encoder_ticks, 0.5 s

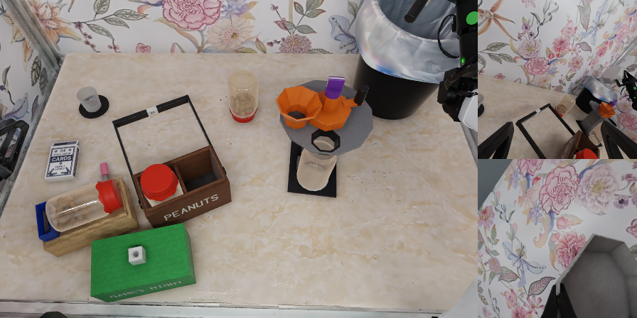R joints -7 113 85 62 -12 45, 561 -338 432, 83 11 55, 44 -75 -50, 3. L joints 43 80 32 61 74 -46, 323 392 261, 86 -51 7, -46 -70 55, 92. Camera 3 -1 710, 51 3 -86, 3 -100 -2
1968,3334,3017,2752,1910,2560,3,2540,2962,2407,2741,2889,1529,92

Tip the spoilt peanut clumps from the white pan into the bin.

1968,3321,3021,2805,1908,2565,0,2540,2962,2407,2741,2889,1529,91
